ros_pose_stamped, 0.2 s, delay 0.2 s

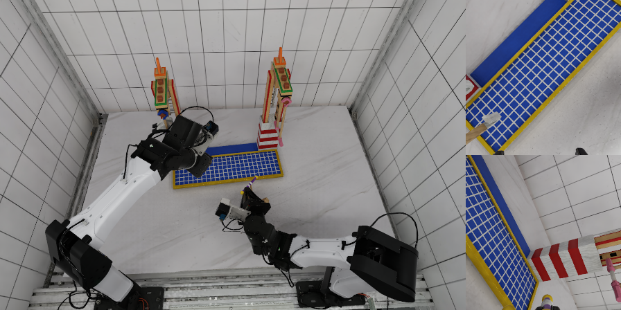R 275 -62 159, 97 16 -16, 21 -37 91, 6. L 352 71 234, 47 -31 -82, -64 -76 -8, 43. Camera -99 -2 933, 55 -2 -83, -4 -100 0
right_pose: {position: {x: 0.2755, y: -0.0618, z: 0.1593}, orientation: {x: 0.602, y: 0.468, z: 0.567, w: 0.312}}
right_gripper: {position: 0.0061}
left_pose: {position: {x: 0.3519, y: 0.0713, z: 0.2341}, orientation: {x: 0.892, y: -0.339, z: 0.291, w: 0.065}}
left_gripper: {position: 0.0429}

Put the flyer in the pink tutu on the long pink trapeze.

right_pose: {position: {x: 0.2498, y: -0.0233, z: 0.1808}, orientation: {x: 0.504, y: 0.492, z: 0.549, w: 0.451}}
right_gripper: {position: 0.0000}
left_pose: {position: {x: 0.3472, y: 0.0686, z: 0.2201}, orientation: {x: 0.901, y: -0.338, z: 0.263, w: 0.074}}
left_gripper: {position: 0.0423}
